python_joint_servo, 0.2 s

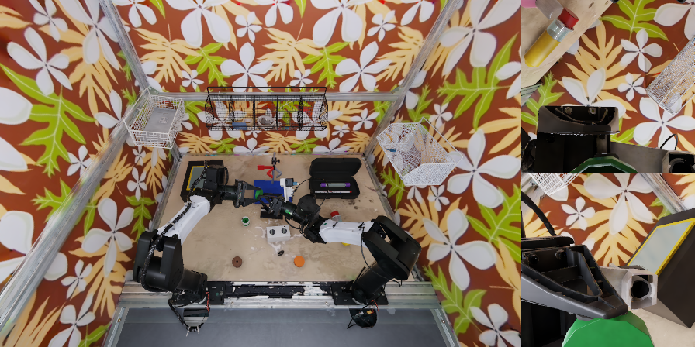R joints 45 94 41 54 -14 45, 303 59 221, 51 86 1, 61 -35 -71, 59. L joints -13 83 58 -16 62 -95, 311 80 226, 14 -94 -31, 70 -13 70, 43. Camera -125 60 896, 63 1 -78, 0 -100 -1
right.servo_j([0.782, 1.635, 0.717, 0.937, -0.244, 0.778])
right.gripper.move(0.059)
left.servo_j([-0.229, 1.454, 1.019, -0.271, 1.086, -1.658])
left.gripper.move(0.043)

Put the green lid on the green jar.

right.servo_j([0.789, 1.653, 0.760, 0.915, -0.235, 0.774])
right.gripper.move(0.060)
left.gripper.move(0.038)
